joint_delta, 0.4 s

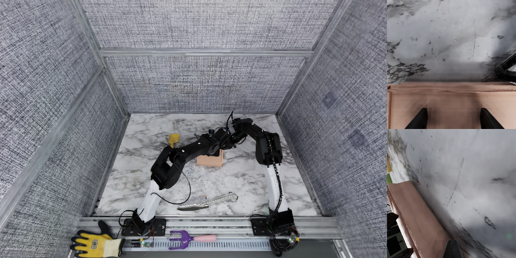R joints 10 146 118 -70 -50 -10, 424 -94 17, -23 73 -64, 17 -62 -77, 0. L joints -46 127 102 -45 -16 -38, 385 -25 52, 43 -3 -90, -9 -100 0, 53. Camera -124 72 881, 64 0 -77, 0 -100 0

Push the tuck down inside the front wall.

L496498498490499497499
